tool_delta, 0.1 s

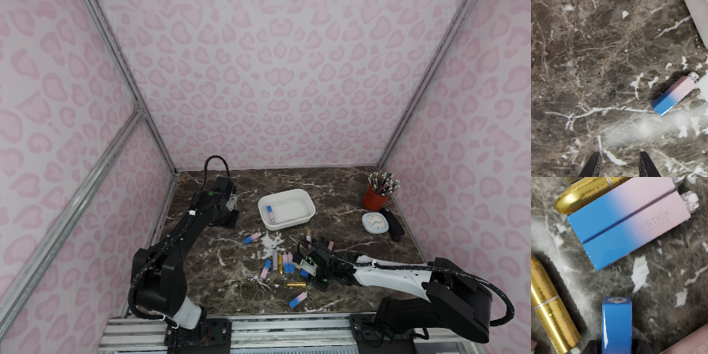R 168 874 258, -30 94 17, 46 -1 89, 32. L -149 751 418, 6 97 24, 97 0 -25, 29. Camera 893, 0 75 66, 100 1 0

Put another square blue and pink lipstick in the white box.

R500500500500500500495 L504512510496504515499
